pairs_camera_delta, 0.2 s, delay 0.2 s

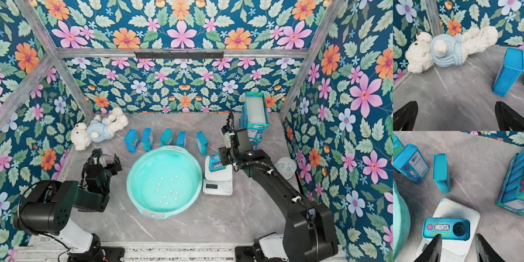R 122 88 867, -21 -1 98, 95 -25 21, 42. L -416 122 928, -29 -57 77, 96 -18 23, 94. Camera 905, 0 -63 -78

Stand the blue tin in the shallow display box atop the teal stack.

R: position x=-12 y=+17 z=-15 rotation rx=+17.3 ry=-2.5 rz=+5.3 grip=+51 | L: position x=+0 y=+0 z=+0
